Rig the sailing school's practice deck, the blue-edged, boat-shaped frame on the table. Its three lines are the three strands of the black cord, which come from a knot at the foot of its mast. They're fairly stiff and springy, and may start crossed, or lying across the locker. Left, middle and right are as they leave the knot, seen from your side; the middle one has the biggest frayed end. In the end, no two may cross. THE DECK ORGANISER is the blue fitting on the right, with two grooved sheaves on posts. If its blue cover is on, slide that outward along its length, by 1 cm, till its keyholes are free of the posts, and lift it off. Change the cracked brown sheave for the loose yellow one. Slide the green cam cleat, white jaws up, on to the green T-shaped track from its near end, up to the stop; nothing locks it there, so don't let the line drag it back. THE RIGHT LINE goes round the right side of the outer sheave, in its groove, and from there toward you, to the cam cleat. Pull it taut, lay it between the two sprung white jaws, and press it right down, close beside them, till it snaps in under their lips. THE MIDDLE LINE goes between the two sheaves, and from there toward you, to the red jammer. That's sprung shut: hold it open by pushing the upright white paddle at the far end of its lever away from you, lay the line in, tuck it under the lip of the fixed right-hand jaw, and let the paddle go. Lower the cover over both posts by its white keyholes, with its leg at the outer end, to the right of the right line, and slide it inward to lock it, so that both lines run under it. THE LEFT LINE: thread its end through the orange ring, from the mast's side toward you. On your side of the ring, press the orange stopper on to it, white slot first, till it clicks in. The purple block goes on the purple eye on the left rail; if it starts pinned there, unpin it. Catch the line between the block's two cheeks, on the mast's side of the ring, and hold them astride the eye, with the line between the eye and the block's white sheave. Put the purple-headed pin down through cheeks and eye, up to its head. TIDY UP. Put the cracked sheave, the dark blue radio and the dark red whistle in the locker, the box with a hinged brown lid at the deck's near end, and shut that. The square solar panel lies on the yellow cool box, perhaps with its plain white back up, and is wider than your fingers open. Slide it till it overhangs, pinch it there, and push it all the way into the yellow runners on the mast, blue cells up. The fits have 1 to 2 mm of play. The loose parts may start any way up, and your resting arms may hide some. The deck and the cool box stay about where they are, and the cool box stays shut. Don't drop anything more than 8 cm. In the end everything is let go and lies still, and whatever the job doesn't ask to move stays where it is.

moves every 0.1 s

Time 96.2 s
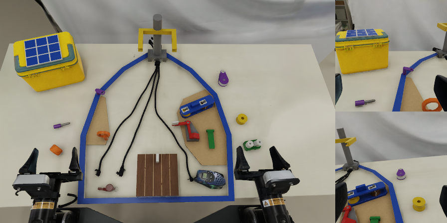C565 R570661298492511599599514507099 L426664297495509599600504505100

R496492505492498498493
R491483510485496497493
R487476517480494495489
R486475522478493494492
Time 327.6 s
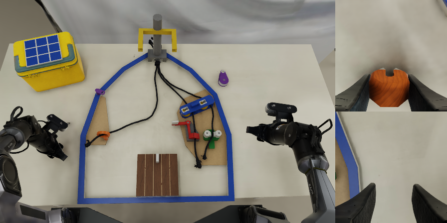C565 R588679316506593535598501482038 L406712307501600499582499443037

L500500500500500500492
L500500500500500500492
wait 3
L499478502
L498456505
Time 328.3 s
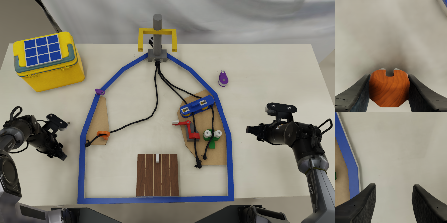C565 R588679316506593535598501482038 L406710308501600500582499443037

L505439510501499501490
L512434513501498501490
L524449516500496500490
L531465519500495500490
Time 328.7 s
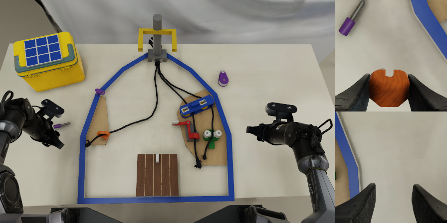C565 R588679316506593535598501482038 L410693313500600500583500444037

L535476520500494500490
L538483520500493500490
L540489519500493500490
L541492518500493500490
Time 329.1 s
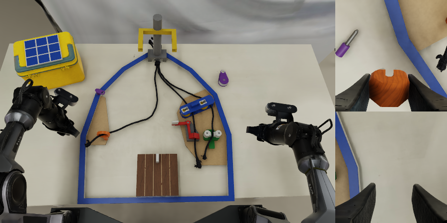C565 R588679316506593535598501482038 L422689320499600501586501448037

L543495516500493499490
L544496515500493499490
L544498513499493499490
L545499511499493499490
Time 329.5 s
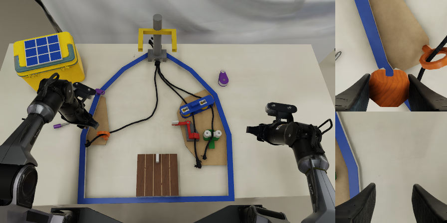C565 R588679316506593535598501482038 L435689326500600501589501453037

L545500508500493499490
L545501507500493500490
L546502505500493500490
L546502503500493499490
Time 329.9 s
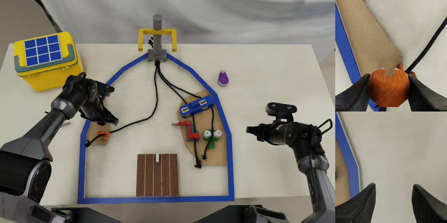C565 R588679316506593535598501482038 L450691328499600501591501459037

L546502501500494499490
L546503499500494499490
L546504497500494499490
L546504496500494499490
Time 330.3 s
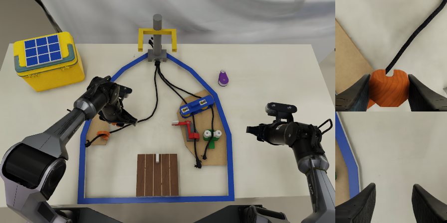C565 R588679316506593535598501482038 L464693328499600500593501464037

L546504494501494499490
L546505492501494499490
L545506491501494499490
L544507489501494499490
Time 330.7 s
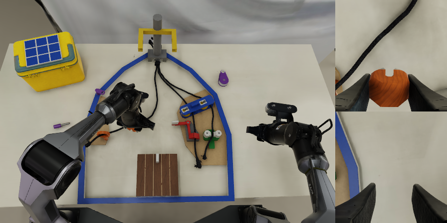C565 R588679316506593535598501482038 L478697324498600499595501469037

L544508488501494499490
L542509488501495498490
L531505493501496498490
L521509496501497498490
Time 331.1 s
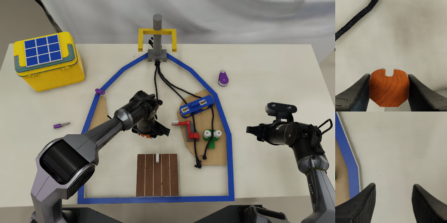C565 R588679316506593535598501482038 L489701320498600498596502472037

L516513498502497498490
L513515498502497499490
L511515497
L509513496
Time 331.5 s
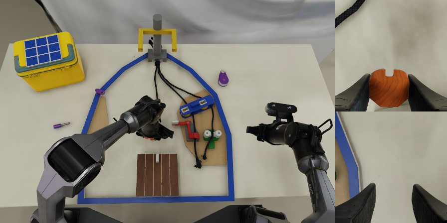C565 R588679316506593535598501482038 L492705320498600499597501475037

L507510498
L506508498
L505507499
L504507499
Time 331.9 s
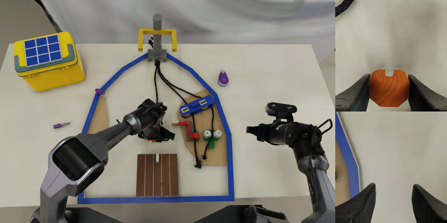C565 R588679316506593535598501482038 L493709319498600499597502475037

L503505500
L503504500
L503503500
L502501500500499499516
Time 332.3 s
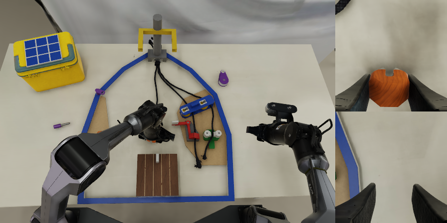C565 R588679316506593535598501482038 L493711319498600499597502475039

L502500499500499499516
L502499499500500499511
L503498499
L503498500
L502498500
L502498500
L502498500
L502498501
L501498501
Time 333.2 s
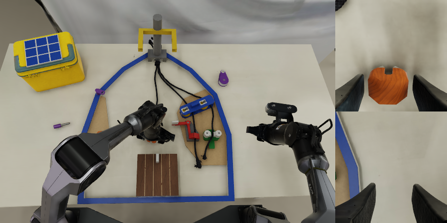C565 R588679316506593535598501482038 L493712319499600499597501475052

L501498501
L501498501
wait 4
R488500509499500502504 L501485501502500499500
R476499519497500504500 L502471501
R467499526496500506500 L502460501503500498500
R474499520497500505500 L500467500
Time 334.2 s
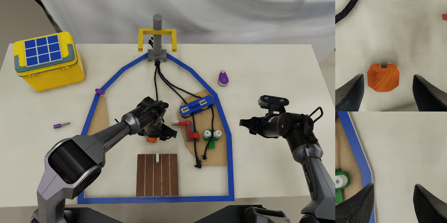C565 R581679322502594533598504483041 L495703320502600502597498475052

R472501517496500504505 L487473500499500499500
R467502517496501504505 L475477501497500498500
R460503519495501505500 L467476503495501497500
R469502514496501504500 L470483502495501498500
